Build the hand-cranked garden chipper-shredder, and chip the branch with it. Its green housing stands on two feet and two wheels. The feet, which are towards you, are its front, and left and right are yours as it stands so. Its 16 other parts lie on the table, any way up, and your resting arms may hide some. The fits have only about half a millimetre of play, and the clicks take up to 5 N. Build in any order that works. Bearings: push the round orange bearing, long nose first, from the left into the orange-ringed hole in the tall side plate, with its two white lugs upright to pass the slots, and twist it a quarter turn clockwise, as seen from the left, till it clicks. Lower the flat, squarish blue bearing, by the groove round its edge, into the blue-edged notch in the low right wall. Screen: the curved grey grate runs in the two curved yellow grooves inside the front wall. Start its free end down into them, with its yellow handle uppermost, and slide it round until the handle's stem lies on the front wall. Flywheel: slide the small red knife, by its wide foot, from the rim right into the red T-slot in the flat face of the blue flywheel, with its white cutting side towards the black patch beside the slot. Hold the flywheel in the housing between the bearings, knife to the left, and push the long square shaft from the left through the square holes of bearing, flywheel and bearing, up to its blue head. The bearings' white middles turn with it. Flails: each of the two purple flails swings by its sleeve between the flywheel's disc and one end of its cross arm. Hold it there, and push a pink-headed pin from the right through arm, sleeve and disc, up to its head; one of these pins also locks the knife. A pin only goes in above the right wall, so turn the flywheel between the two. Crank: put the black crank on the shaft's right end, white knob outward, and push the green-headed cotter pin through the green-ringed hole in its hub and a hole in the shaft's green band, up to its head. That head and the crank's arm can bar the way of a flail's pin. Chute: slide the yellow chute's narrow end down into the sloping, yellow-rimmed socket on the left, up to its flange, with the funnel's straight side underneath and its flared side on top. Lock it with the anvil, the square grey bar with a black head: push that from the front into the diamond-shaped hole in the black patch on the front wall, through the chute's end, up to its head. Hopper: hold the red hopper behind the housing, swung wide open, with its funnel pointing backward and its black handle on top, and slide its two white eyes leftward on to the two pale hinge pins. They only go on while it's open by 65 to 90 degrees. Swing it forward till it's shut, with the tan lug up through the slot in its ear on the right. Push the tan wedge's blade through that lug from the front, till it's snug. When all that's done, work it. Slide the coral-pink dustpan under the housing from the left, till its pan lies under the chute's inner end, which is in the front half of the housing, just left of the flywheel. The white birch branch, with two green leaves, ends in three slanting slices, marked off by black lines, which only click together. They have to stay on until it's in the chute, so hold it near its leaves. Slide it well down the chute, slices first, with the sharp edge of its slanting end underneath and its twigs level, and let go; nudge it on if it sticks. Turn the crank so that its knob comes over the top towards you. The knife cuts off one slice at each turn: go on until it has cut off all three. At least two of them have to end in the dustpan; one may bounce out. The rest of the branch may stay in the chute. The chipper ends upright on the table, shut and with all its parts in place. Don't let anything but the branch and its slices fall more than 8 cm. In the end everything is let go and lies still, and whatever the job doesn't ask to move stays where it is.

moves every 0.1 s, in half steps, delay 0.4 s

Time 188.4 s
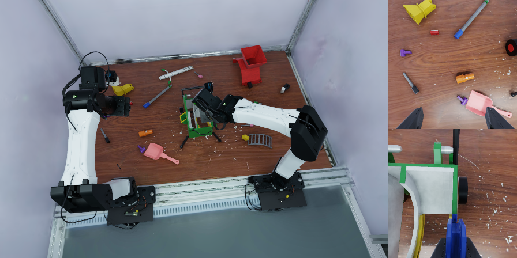C563 R517706377491581558599500516014 L433675363503588548600500494062

R500506502
R500506502
R500506500
R500504500
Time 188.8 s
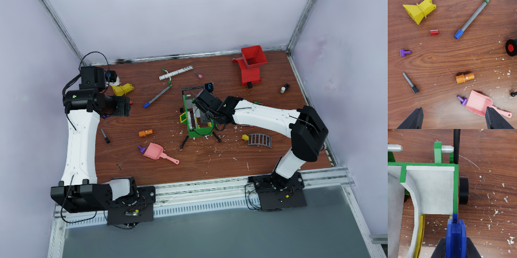C563 R517707377490581558599500516014 L433675363503588548600500494062

R500504500
hold
hold
hold
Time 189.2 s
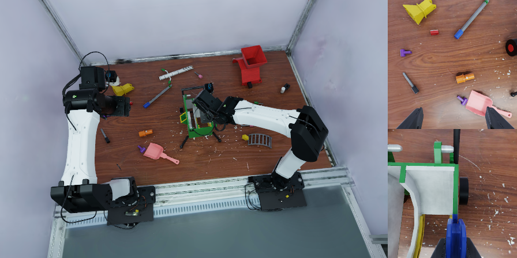C563 R517707377490580559599500516014 L433675363503588548600500494062

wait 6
R500510500
R502516498
R502516498
R502518498
R502518496496500498490
R502518496
